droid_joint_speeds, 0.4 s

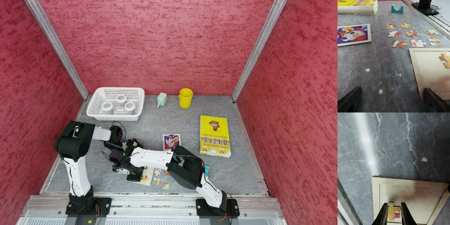R joints 70 125 97 -62 0 -14, 136 88 25, -1 0 -100, 100 -8 -1, 18. L joints -10 117 53 -31 67 95, 258 104 15, -19 -90 -40, -98 21 1, 93. Camera -118 -66 866, 63 0 -78, 1 -100 1

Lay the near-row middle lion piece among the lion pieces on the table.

[0.02, -0.03, -0.06, 0.03, 0.00, 0.02, 0.82, -0.01, 0.00, 0.00, 0.01, 0.00, -0.01, 0.00]
